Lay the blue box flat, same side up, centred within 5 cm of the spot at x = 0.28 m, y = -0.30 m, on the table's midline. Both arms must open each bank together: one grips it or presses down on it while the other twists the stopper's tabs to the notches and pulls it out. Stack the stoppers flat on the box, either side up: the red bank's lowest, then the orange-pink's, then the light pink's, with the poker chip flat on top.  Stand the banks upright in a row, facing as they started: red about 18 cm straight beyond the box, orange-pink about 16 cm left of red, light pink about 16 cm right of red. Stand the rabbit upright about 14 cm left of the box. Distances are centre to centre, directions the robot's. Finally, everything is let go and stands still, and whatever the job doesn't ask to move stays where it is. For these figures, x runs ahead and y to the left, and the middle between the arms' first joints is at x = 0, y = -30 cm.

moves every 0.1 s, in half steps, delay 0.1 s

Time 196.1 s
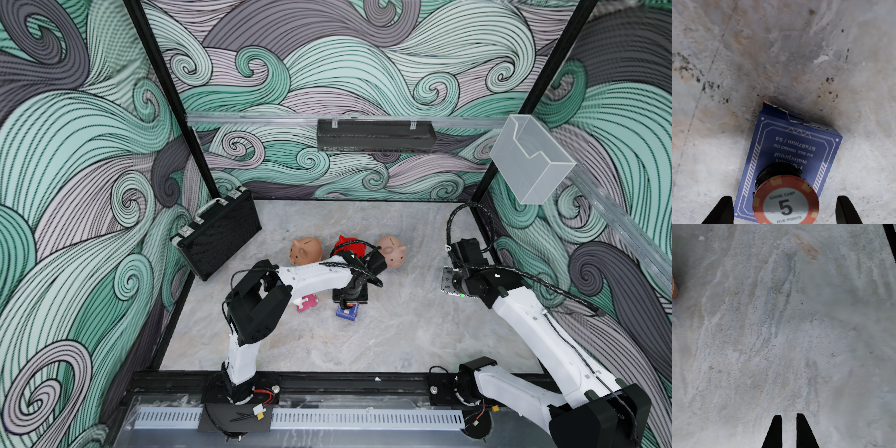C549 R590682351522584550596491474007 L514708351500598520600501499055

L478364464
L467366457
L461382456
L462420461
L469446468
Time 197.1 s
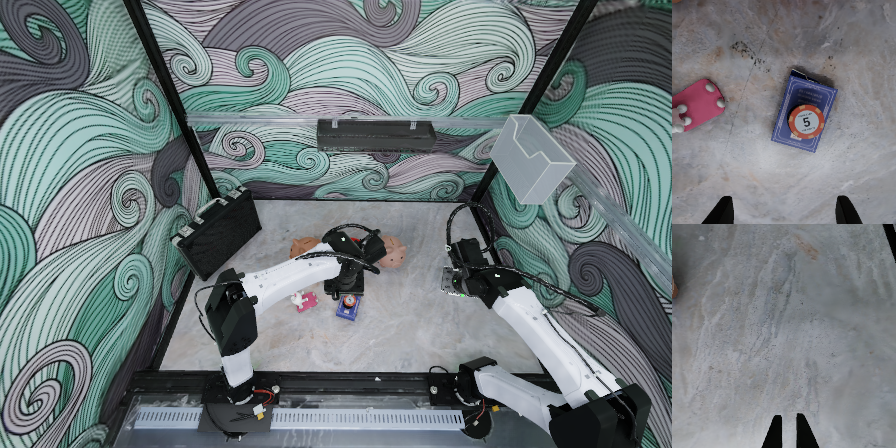C549 R590682351522584550596491474007 L508685345499598520600502499055

L502476492503498493500
L501478494504498495500
L499484496
L499492498
hold
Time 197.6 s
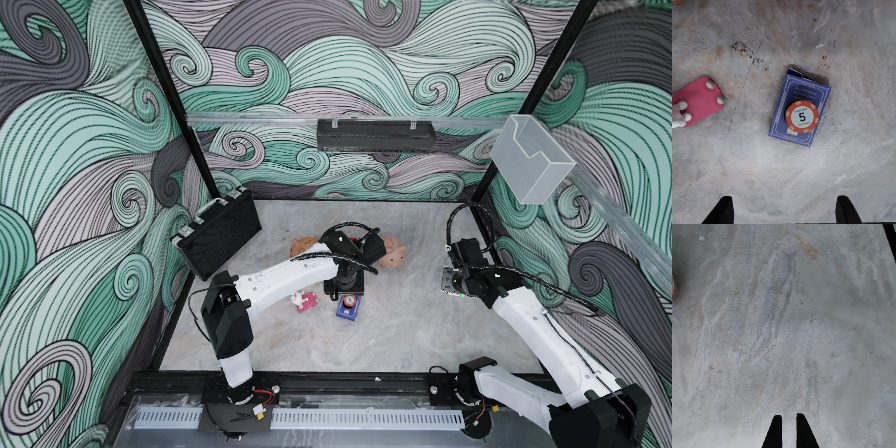C549 R590682351522584550596491474007 L509682343501598521600499500055

hold
hold
hold
hold
hold
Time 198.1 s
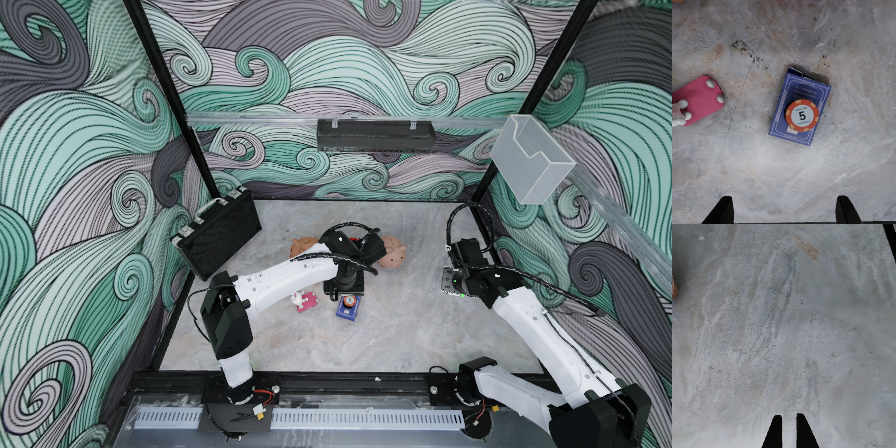C549 R590682351522584550596491474007 L508682343501598521600499500055

hold
hold
hold
hold
hold
